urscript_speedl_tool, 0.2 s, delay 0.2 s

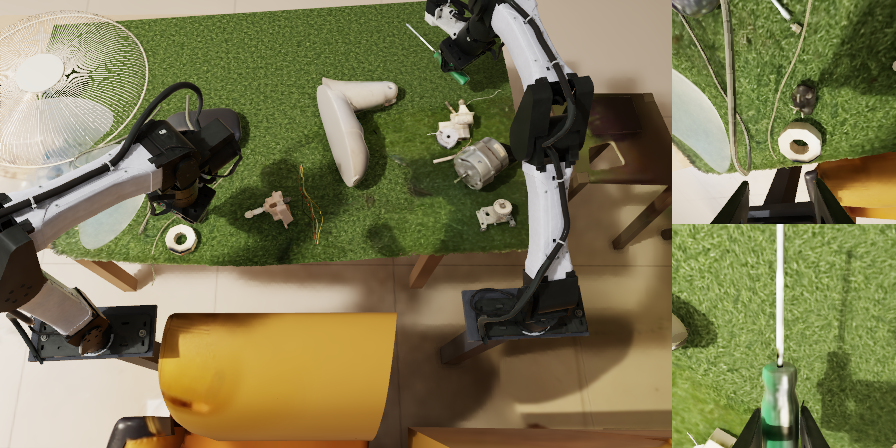R 243 962 699, -21 96 17, 77 6 64, 23. L -272 918 366, -24 96 12, 86 27 -44, 41. Camera 1036, 1 94 34, 100 -1 0

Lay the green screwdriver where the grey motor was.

speedl(in_tool([-0.060, 0.027, 0.093, -0.09, -0.09, 0.07]), a=5) # right
rq_move(255) # right
speedl(in_tool([0.000, 0.000, 0.000, 0.00, 0.00, 0.00]), a=5) # left
rq_move(142) # left
